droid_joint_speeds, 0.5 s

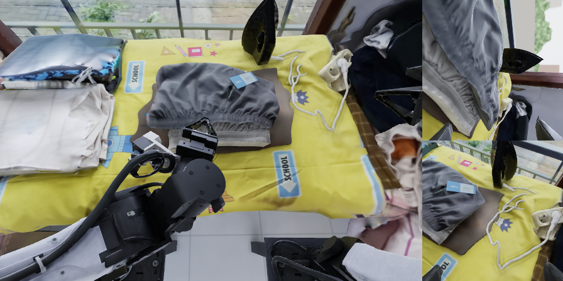R joints -42 84 77 -64 -54 -65, 313 -329 252, 70 47 -54, 55 -83 -2, 92. L joints -60 61 27 1 -44 -106, 248 37 159, 91 -17 -38, 35 -20 92, 76. Camera 56 14 562, 41 1 -91, 1 -100 -1

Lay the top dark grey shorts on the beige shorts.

[0.00, 0.00, 0.00, 0.00, 0.00, 0.00, 0.00, 0.00, 0.00, 0.00, 0.00, 0.00, 0.00, 0.16]
